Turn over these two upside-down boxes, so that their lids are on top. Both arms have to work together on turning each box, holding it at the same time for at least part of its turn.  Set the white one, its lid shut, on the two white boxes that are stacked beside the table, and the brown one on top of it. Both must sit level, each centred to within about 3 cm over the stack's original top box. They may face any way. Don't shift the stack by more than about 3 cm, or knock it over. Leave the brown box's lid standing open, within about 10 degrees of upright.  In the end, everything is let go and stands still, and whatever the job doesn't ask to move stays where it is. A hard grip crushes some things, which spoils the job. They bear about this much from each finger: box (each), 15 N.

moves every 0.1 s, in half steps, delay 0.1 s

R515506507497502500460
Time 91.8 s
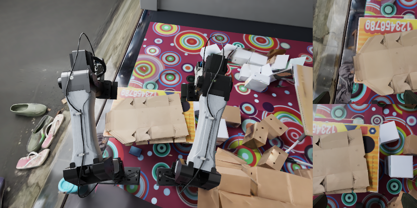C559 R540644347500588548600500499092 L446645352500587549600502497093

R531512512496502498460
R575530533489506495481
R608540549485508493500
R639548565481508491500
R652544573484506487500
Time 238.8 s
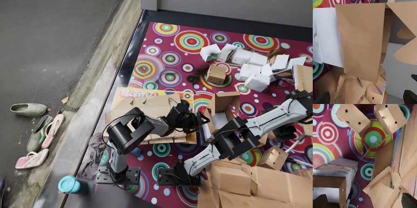C559 R626671320521597509521504402092 L563697338592538509538408507092

L491472501505504497500
L491472501505502497500
L492470503505502494500
L495472503505502494500
L497486500
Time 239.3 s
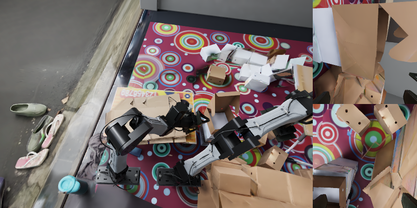C559 R626671320521597509521504402092 L562695338593537508536407505092

L499496498
hold
hold
hold
hold
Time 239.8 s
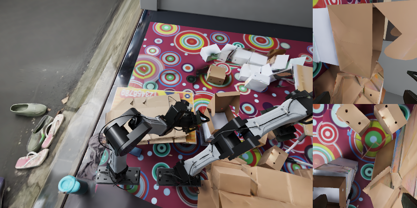C559 R626671320521597509521504402092 L562694338593536507536407504092

hold
hold
hold
hold
hold
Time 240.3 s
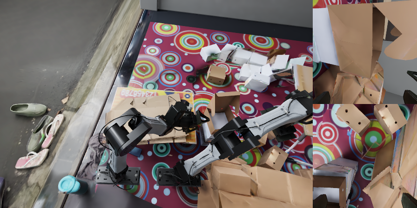C559 R626671320521597509521504402092 L562694338593536507536407504092

hold
hold
hold
hold
hold
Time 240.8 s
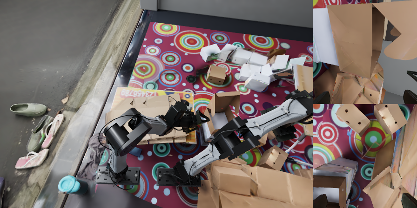C559 R626671320521597509521504402092 L562694338593536507536407504092

done
